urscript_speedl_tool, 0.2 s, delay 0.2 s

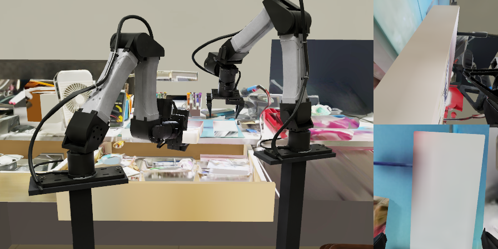R 137 283 1347, -3 94 33, 100 3 1, 90. L 4 319 1255, 50 20 85, 9 -98 18, 91. Camera 354, 0 23 97, 100 0 0

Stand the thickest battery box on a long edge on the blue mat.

speedl(in_tool([0.001, 0.002, 0.000, 0.00, -0.01, 0.02]), a=5) # right
rq_move(0) # right
speedl(in_tool([0.000, -0.002, 0.000, 0.00, 0.00, 0.00]), a=5) # left
rq_move(0) # left
